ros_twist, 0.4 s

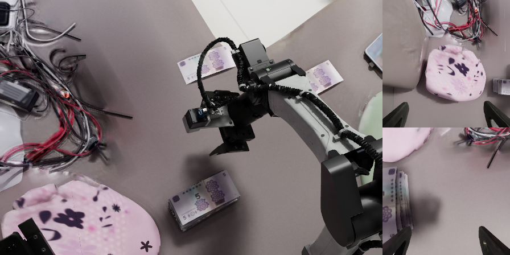R 346 -142 99, 16 61 -78, 98 -22 3, 86. L 283 245 305, 48 -2 -88, 1 -100 2, 94. Camera 113 32 950, 29 -17 -94, -50 -87 0

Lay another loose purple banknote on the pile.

right_twist: {linear: {x: 0.214, y: -0.132, z: -0.052}, angular: {x: -0.05, y: 0.01, z: -0.24}}
right_gripper: {position: 0.086}
left_twist: {linear: {x: 0.000, y: 0.000, z: 0.000}, angular: {x: 0.00, y: 0.00, z: 0.00}}
left_gripper: {position: 0.094}
